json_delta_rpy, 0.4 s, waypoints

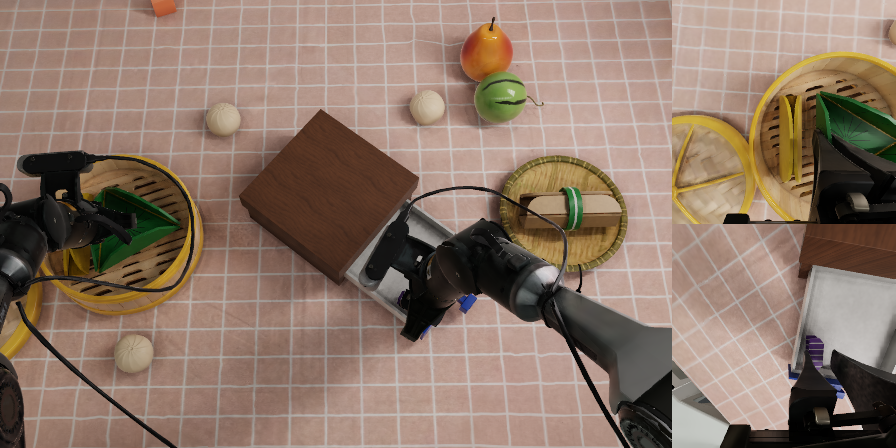R 268 -100 55, 9 15 -99, 85 -53 0, 28. L 393 334 68, 40 2 -92, 1 -100 -1, 4. Camera 16 7 941, 38 0 -93, -5 -100 -2

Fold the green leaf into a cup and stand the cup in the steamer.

{"right": {"position": {"x": -0.9, "y": -0.1, "z": -12.6}, "rotation": {"roll": 0.0, "pitch": 0.1, "yaw": -0.3}}, "left": {"position": {"x": -0.6, "y": -1.7, "z": -13.9}, "rotation": {"roll": -0.6, "pitch": -0.1, "yaw": 0.2}, "grip": 0.00}}
